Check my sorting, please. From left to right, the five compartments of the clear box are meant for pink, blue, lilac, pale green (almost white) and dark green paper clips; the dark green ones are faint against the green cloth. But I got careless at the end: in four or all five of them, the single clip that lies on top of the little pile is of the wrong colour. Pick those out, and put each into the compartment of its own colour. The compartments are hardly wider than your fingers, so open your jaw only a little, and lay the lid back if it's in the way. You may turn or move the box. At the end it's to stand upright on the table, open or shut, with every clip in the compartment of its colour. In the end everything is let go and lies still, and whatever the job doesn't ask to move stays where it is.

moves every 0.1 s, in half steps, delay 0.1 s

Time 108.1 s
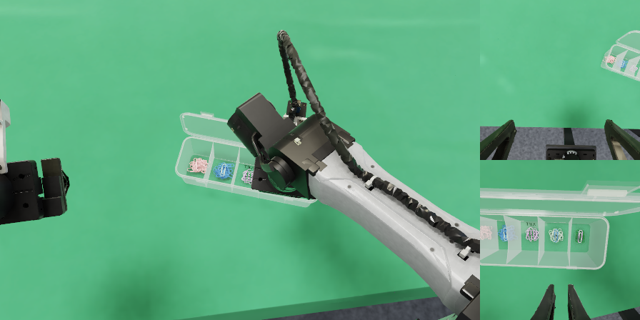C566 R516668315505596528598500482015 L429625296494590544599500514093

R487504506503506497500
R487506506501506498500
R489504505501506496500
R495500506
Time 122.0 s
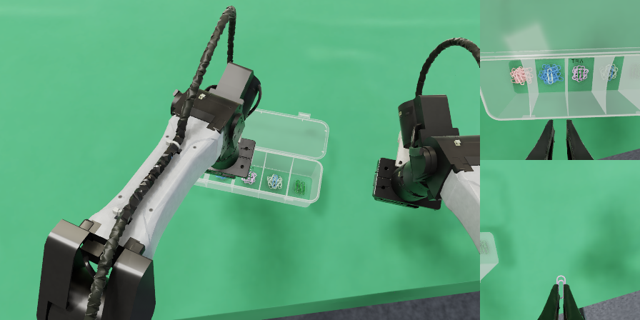C566 R565674311507598518597498476007 L492676323505599514597498476015

R507512483495492506494 L513506500501492504500
R504514486495494506494 L508508500501494504500
R502514487495494506494 L509510501501494504500
R504514486495496506494 L511512501
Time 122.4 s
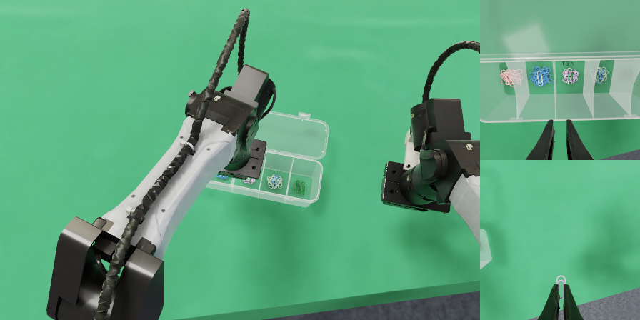C566 R568674310507598518598497478007 L495676323505599514597499478015

R504512486495496506494 L511512503
R504512486495496506494 L512510505
R504512486495496506494 L512508507
R502514487495496506494 L511506509
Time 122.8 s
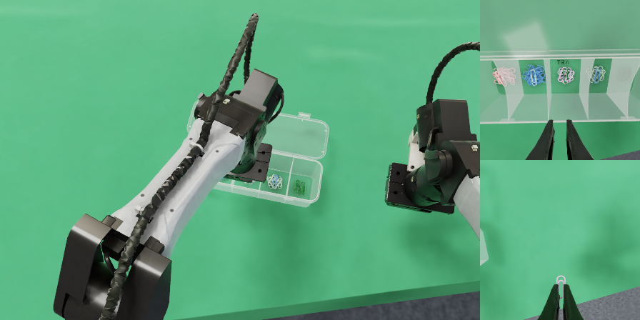C566 R569674309507598518598497478007 L498678322504599513598499478015

R498514488495498506494 L505504509
R496514489495498506494 L501504510
R495514489495498506494 L497502509
R495514489495498506494 L497502509
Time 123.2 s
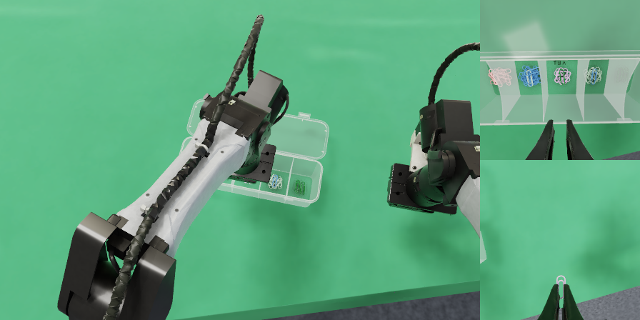C566 R570674309507598517598497479007 L499678322504599513598499478015

R495514489495498506494 L499502509
R495510491497498505494 L499502509
R497506497 L498502507
hold
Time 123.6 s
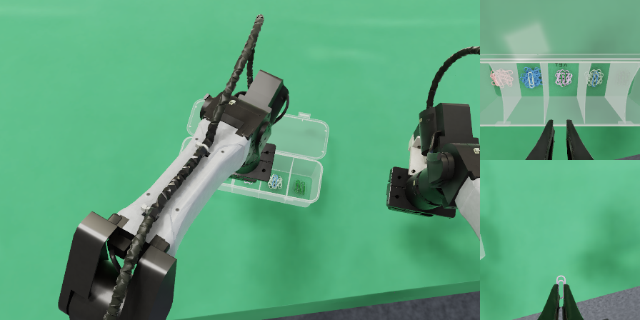C566 R569676307505599516598499479007 L499678323503599514598500479015

hold
hold
hold
hold
